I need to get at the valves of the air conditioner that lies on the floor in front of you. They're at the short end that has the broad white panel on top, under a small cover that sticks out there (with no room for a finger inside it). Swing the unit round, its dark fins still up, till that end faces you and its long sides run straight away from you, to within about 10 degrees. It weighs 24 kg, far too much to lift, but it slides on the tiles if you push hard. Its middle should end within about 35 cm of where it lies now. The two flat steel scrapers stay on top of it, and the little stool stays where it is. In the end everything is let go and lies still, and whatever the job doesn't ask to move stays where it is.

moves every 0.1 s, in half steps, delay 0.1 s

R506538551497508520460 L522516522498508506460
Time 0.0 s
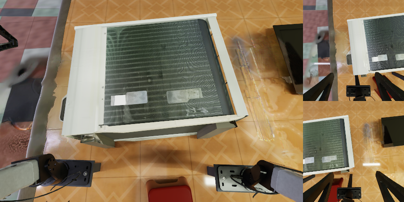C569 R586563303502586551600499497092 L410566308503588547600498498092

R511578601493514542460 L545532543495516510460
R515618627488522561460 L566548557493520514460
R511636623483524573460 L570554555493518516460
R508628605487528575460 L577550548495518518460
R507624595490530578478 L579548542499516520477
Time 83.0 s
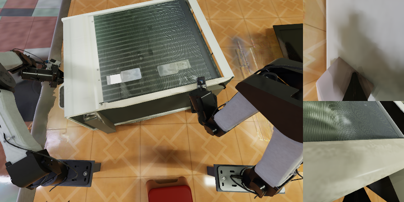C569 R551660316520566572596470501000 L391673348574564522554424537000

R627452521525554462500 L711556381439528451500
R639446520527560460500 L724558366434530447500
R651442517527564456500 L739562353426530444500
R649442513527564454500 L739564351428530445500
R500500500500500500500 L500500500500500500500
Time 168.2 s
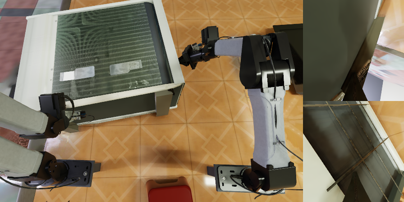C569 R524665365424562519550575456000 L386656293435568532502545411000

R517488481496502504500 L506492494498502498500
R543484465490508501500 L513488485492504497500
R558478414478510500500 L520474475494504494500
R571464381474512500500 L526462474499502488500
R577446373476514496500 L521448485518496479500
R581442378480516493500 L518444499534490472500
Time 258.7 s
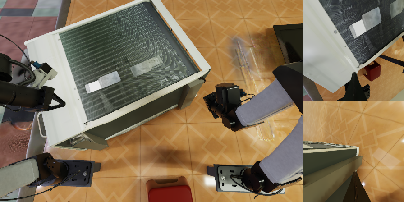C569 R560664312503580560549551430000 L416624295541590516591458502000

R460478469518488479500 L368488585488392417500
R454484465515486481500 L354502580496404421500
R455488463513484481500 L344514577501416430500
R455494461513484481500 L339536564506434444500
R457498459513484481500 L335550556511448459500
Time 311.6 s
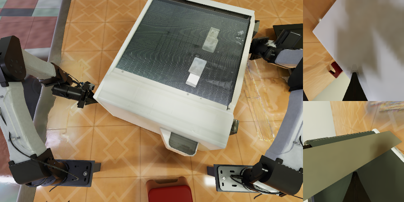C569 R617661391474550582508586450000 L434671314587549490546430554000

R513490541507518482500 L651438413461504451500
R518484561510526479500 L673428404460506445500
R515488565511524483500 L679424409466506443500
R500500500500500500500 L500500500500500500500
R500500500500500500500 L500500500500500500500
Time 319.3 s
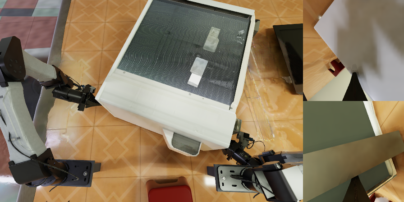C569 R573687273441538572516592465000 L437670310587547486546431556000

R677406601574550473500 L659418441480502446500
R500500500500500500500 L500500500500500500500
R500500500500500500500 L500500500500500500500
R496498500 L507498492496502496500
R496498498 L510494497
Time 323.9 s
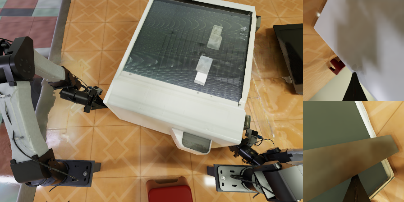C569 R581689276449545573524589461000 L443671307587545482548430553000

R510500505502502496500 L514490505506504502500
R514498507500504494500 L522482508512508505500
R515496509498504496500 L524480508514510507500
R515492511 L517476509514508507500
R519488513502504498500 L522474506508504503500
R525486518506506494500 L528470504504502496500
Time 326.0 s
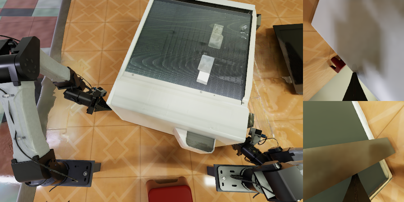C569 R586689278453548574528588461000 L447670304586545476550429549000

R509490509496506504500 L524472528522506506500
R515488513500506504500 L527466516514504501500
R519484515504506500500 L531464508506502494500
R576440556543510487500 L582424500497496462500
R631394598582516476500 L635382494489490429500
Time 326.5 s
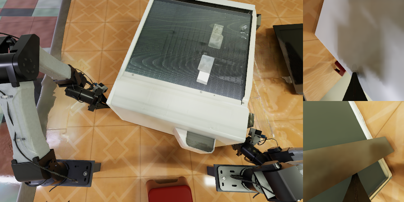C569 R586690278454549574526587458000 L448670307583551478555427540000

R647380607590516472500 L653366493492492421500
R662364616596516471500 L669352492494492413500
R500500500500500500500 L500500500500500500500
R500500500500500500500 L500500500500500500500
L526490506507502492500
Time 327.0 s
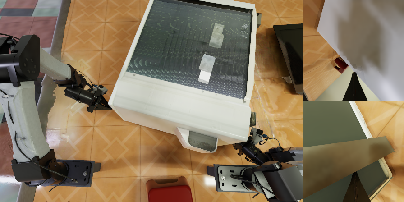C569 R588689279455549575527587459000 L447671305583549475555428543000

R502498502 L533482510507504490500
R502498502 L511486511504500494500
R502498502 L505488512504498496500
L505488512504498496500
R508492507 L512482523510498497500
R511488509498502502500 L518476531516500499500
R515488511496504502500 L520474530516500501500
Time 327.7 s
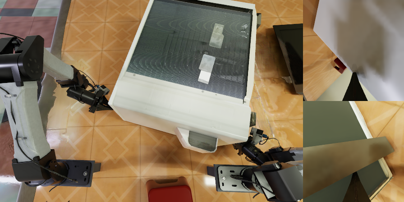C569 R588689279455549575527587459000 L450671305584548474554427540000

R517488513494506502500 L520470522514500503500
R517484513498506502500 L525466516510498499500
R519482515502504502500 L529462512505498492500
R574440558541508487500 L584418506497494460500
R629398598580512474500 L636374500493490427500
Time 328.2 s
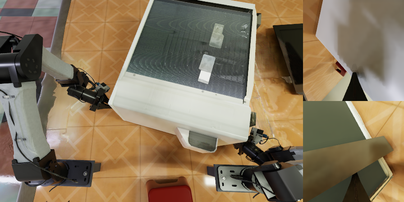C569 R588689279455551574524586456000 L450671307582552477557426537000

R641380608588512472500 L652358501496492417500
R656366620596510471500 L671342498497494410500
R500500500500500500500 L500500500500500500500
R500500500500500500500 L500500500
R494504498 L496502500
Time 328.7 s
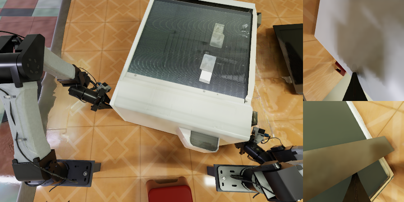C569 R590689280455550574525587457000 L452670306583551476556425535000

hold
hold
hold
hold
hold
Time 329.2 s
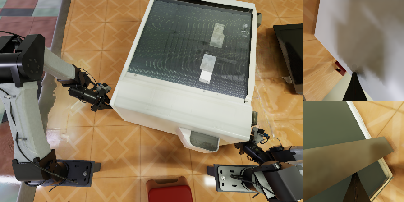C569 R590690280455550574526587458000 L452670306583550475556425536000

hold
hold
R502492504 L504498502502502500500
R504488506 L508494501
R506488506498502502500 L508492503504504502500
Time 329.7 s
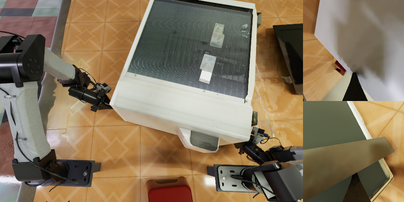C569 R590690280456549575526587458000 L452670306583550475556425536000

R507488509498504502500 L510492503504504504500
R513484511500504500500 L518486501504504500500
R517482515504504498500 L524482502504504496500
R568440555541506487500 L578434498499498464500
R619396595578510476500 L631388495493494431500
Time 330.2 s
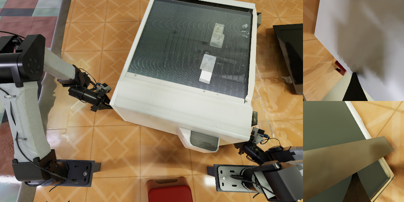C569 R590690280457550575524587456000 L452670306583550475556425536000

R633378604584508474500 L649372497496494421500
R646364615592508473500 L667356496498496414500
R646364619588506474500 L669354496500496412500
R500500500500500500500 L500500500500500500500
R500500500500500500500 L500500500500500500500
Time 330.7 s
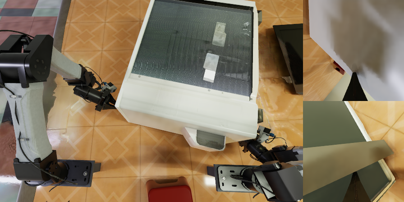C569 R596689282462548579527587460000 L458668305584545471553421531000

R499492510508496495500 L490504501
R497488514508496497500 L492504499
R498490506 L494504500
R496492504 L496502502
R494494502 L496502502
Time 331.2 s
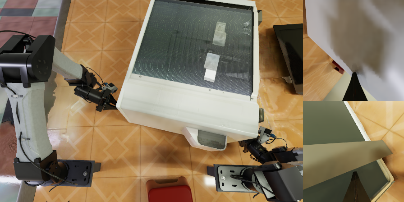C569 R597690282463547581529588462000 L458667304585544470552421532000

R494496502 L496502502
R494496502 L496502502
R498494506494496506500 L498500502507504509500
R499494512487496509500 L500498502513508515500
R503494512483498511500 L502496502517510519500
R505492512479500515500 L506488502518510523500
R507490513485502511500 L510480507517508515500
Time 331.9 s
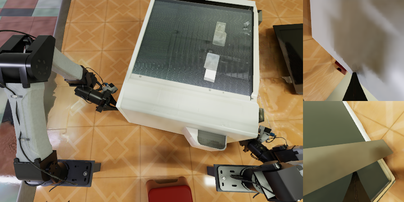C569 R597690283462549578526587458000 L458669304582549470556422527000

R509486515494500506500 L512478507509504509500
R554438558537500493500 L572420503503498462500
R599390599574498479500 L634360504498494422500
R608374610582496476500 L652342503500498412500
R621358623590494474500 L668324502501500402500
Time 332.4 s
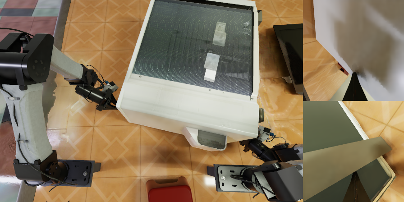C569 R598690283461551576521586454000 L459668304579553470560423523000

R621358627586492474500 L676322503505504400500
R611360624580490478500 L672324504507508404500
R500500500500500500500 L500500500500500500500
R500500500500500500500 L500500500500500500500
R507490515509496493500 L496498500
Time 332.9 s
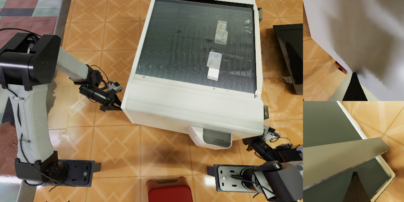C569 R602690284464549580522587456000 L463667302581548467557420521000

R505484516508494495500
R503488508
R505490508
R506490506 L500498504
R506490506 L500498504
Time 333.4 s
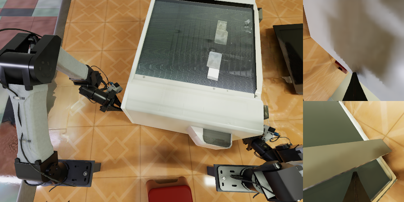C569 R602690285464547581524588459000 L463667302581548466556420522000

R506492506
R506492506
R507490513496498500500 L502498504506502504500
R509488517492496501500 L504496504511504509500
R511488519488498503500 L508494503515506511500
R513488515484500505500 L506488498515506515500
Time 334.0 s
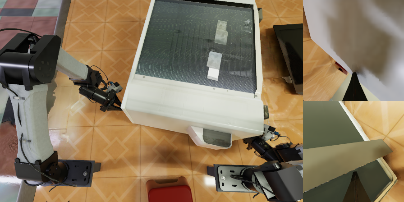C569 R603689286463548580523588458000 L463667302581548468556419520000

R513488515490500505500 L512480501511506513500
R515484517 L514478503508504507500
R552434560535496487500 L576412504503502460500
R587384601570492477500 L636344506502500414500
R598368613578490474500 L656324507505504404500
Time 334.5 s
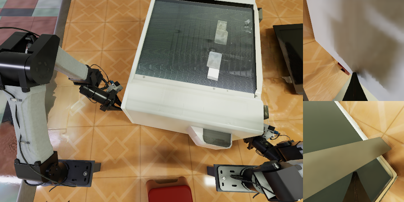C569 R603690286462551577520586453000 L463667302579553468560421516000

R609352628586486472500 L672304506506506394500
R609354630584484472500 L676302507508510394500
R500500500500500500500 L500500500500500500500
R500500500500500500500 L500500500500500500500
R494498496 L496498498
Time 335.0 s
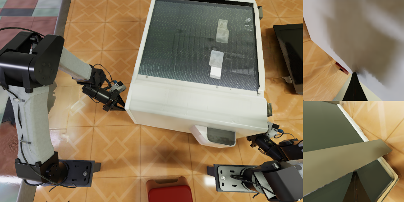C569 R607688288465549580522587456000 L467665301580549466556418515000

R496496498 L498500496
R494496498
R494498498
R496498500
R496498500
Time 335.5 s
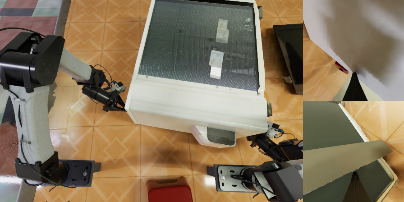C569 R607688288465549580525587458000 L467665301581548465555418515000

R496496498496502506500 L504496502504502504500
R496494496491504507500 L506494502507506511500
R500494498489504507500 L508492503511508515500
R506494500485504507500 L510490505515508519500
R508492505488502503500 L514484505515508513500
R512488507492500501500 L516478501510504505500
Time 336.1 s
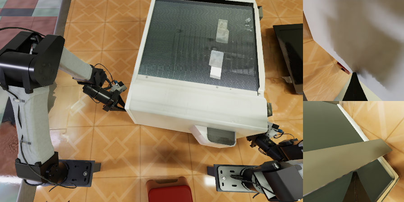C569 R607688288465550579521587455000 L467666301578552465559420511000

R543440549527494488500 L578406504505504456500
R576392592562488476500 L642332506503504410500
R581380602568486475500 L660312508505508398500
R590364617576482471500 L678292505506512388500
R593366623574480471500 L688288504510516388500
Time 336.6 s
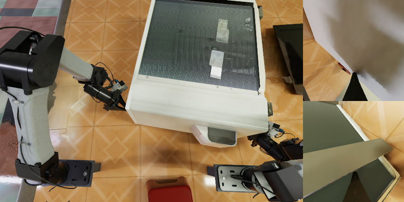C569 R608688289465549580520587455000 L468665301577553464560420509000

R500500500500500500500 L500500500500500500500
R500500500500500500500 L500500500
R492498495 L494500500
R492496497
R511492483502508498500 L478494502500494498500
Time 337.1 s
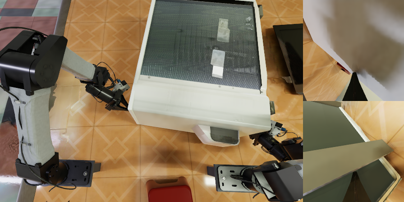C569 R610687290466548581522588457000 L470664301578551464558419509000

R534490470502518498500 L457488507498484500500
R570476469503524490500 L431474509498472500540
R594462477505522480500 L415462504496466500540
R611444496506514468540 L425430509510470501540
R622428509509508461540 L439408516522474500540
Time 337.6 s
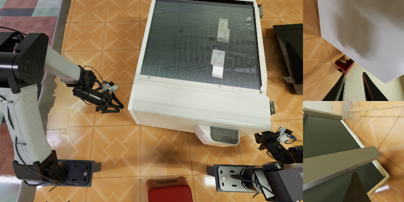C569 R620685285478547586521588457008 L458662301583549475555419522043

R614414526509500457540 L453398513530480502540
R608402538509496455540 L459402507532482502524
R597392547511492453540 L462408501532484504509
R590388553511490453523 L462410501532484504500
R573404549509490461508 L470424500530486504500
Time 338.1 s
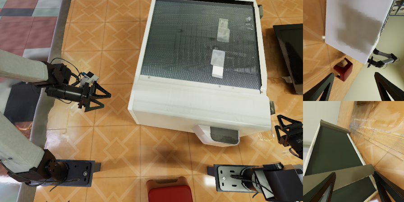C569 R639670290491545589543582462087 L448643305585552498552416516091

R561418543508492467500 L476438498526488504500
R540444529506496478500 L488464493516494503500
R527462520503498486500 L494482494508498503500
R521470516501498490500 L501492492
R521470514501500490500 L501494492
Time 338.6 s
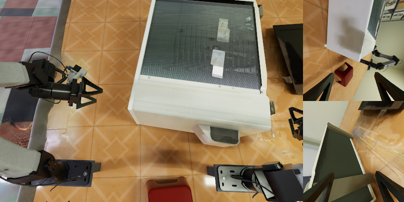C569 R646662294493543590554577467091 L444635306584553509553415509091

R521470514501500490500 L501494492
R519470513501500490500 L501494492
R519470513501500490500 L501494492
R519470513501500490500 L501494492
R519472513501500490500 L500494494
R519472513501500490500 L500496498
R515478509501500492500
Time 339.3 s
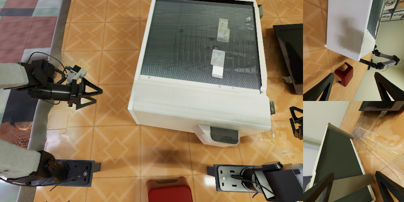C569 R646661295494543590555577468091 L444634305584553510553415508091

R514484507
R514484507
R514484507
R514484507
R514484507
R512486505
R510492505
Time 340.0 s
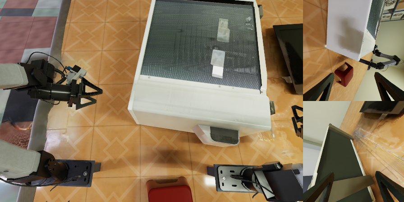C569 R647659295494542590557576468091 L444634305584553510553415508091

R506498502
hold
R504500500
R504502500
hold
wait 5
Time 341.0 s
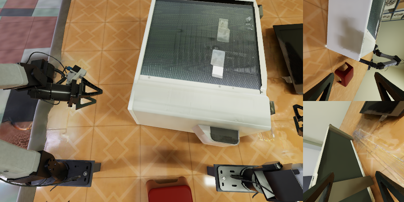C569 R648658296495543590557575468091 L444634305584554510553416508091

hold
hold
hold
hold
hold
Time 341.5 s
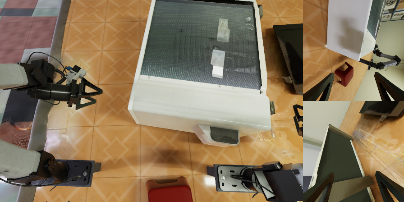C569 R648658296495543590557575467091 L444634305584554510553416508091

hold
hold
hold
hold
hold
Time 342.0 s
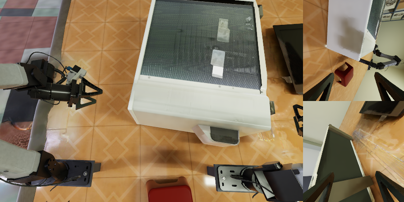C569 R648658296495543590557575467091 L444634305584554510553416508091

hold
hold
hold
hold
hold
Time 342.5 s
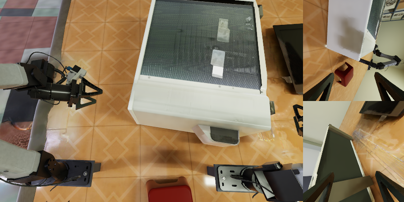C569 R648658296495543590558575468091 L444634305584554510553416508091

done
